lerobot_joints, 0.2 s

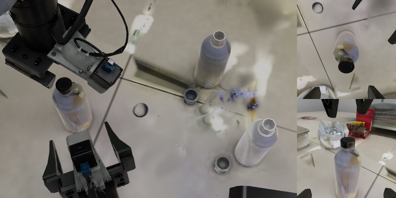R joints 81 119 50 58 60 8, 217 109 121, 93 34 -9, 35 -94 1, 89. L joints -30 109 113 -94 0 90, 299 139 206, -1 1 -100, -86 50 1, 59. Camera -4 -2 751, 42 1 -91, 1 -100 0
{"right_j1.pos": 80.8, "right_j2.pos": 118.7, "right_j3.pos": 50.4, "right_j4.pos": 58.2, "right_j5.pos": 60.1, "right_j6.pos": 8.1, "right_grip.pos": 97, "left_j1.pos": -29.9, "left_j2.pos": 109.0, "left_j3.pos": 112.7, "left_j4.pos": -94.3, "left_j5.pos": -0.2, "left_j6.pos": 90.4, "left_grip.pos": 64}

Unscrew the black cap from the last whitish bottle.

{"right_j1.pos": 77.7, "right_j2.pos": 126.6, "right_j3.pos": 52.7, "right_j4.pos": 68.3, "right_j5.pos": 56.3, "right_j6.pos": 3.8, "right_grip.pos": 97, "left_j1.pos": -30.0, "left_j2.pos": 108.4, "left_j3.pos": 109.4, "left_j4.pos": -92.1, "left_j5.pos": -0.1, "left_j6.pos": 97.8, "left_grip.pos": 65}
